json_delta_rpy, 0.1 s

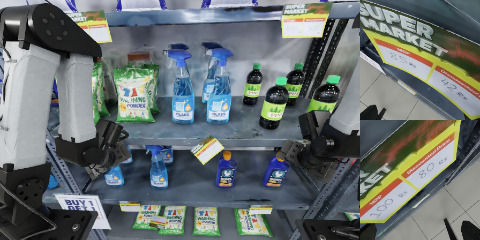R 270 -361 -64, 55 -27 -79, -61 -77 -17, 92. L 280 296 -75, 65 25 -71, 56 -80 22, 92. Camera -153 6 356, 86 6 -51, 6 -100 -3

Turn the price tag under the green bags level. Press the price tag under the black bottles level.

{"left": {"position": {"x": -1.1, "y": 0.6, "z": -3.1}}}
